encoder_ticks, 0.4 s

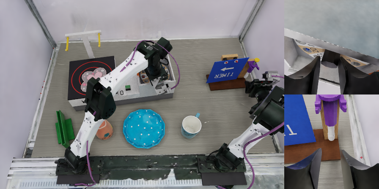R joints -45 104 31 62 -44 -7, 369 -508 86, 99 0 -13, 0 -100 -1, 32. L joints -44 134 134 -74 -1 117, 407 -37 142, 22 -18 -96, -31 92 -25, 30. Camera -193 7 938, 51 2 -86, -1 -100 -3
1535,3232,2399,2752,1550,1966,32,1545,3572,3573,1205,2038,3379,30

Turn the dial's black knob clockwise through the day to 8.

1535,3232,2399,2752,1550,1966,32,1547,3579,3585,1197,2040,3375,52
